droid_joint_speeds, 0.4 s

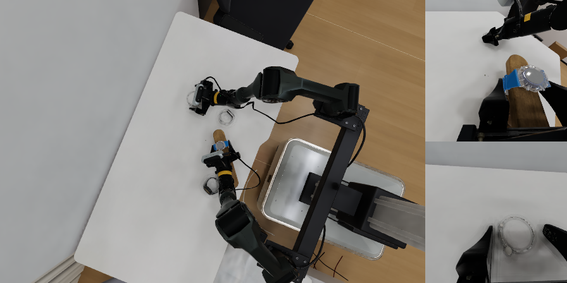R joints 17 152 -76 12 -32 -3, 518 -175 14, 75 12 -65, 15 -99 0, 99. L joints -31 142 -52 29 -55 -20, 326 -15 71, 39 -74 -55, -72 -61 32, 65. Camera 343 37 1107, 2 -5 -100, -92 -38 0

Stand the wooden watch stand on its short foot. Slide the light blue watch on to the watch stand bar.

[0.00, 0.04, -0.03, -0.01, -0.02, 0.01, 0.01, -0.06, 0.02, 0.04, -0.19, -0.03, 0.26, 0.76]
